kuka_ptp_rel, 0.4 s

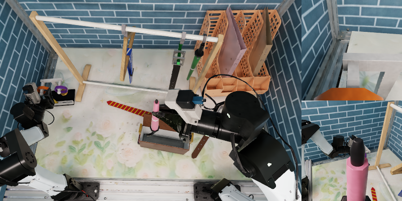R joints 36 70 96 -41 -36 -8, 205 -33 489, 30 93 -21, 95 -30 0, 14. L joints 33 107 40 50 24 6, 431 495 113, 96 12 -25, 12 -99 1, 54. Camera 53 -17 922, 38 0 -92, 1 -100 0

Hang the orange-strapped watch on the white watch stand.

R: GRIP(0.0)
L: PTP_REL {A1 0.36, A2 -2.06, A3 -2.07, A4 0.47, A5 1.61, A6 0.97}
L: GRIP(71.6)
